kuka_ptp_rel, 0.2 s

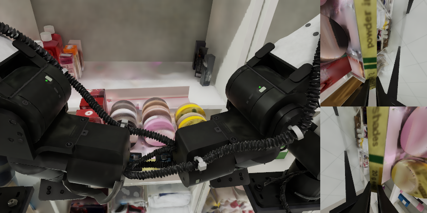R joints 102 77 35 -53 31 11, 51 -132 416, 53 3 -85, 85 4 53, 13. L joints -101 81 38 -51 -29 -11, 45 114 414, 49 -4 -87, -87 1 -49, 13. Camera -230 13 769, 79 -11 -60, -10 -99 5

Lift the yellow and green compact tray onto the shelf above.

R: PTP_REL {A1 -0.17, A2 0.19, A3 0.30, A4 -0.32, A5 -0.06, A6 0.33}
R: GRIP(0.0)
L: PTP_REL {A1 -0.06, A2 -0.04, A3 0.14, A4 -0.33, A5 -0.08, A6 0.06}
L: GRIP(0.0)
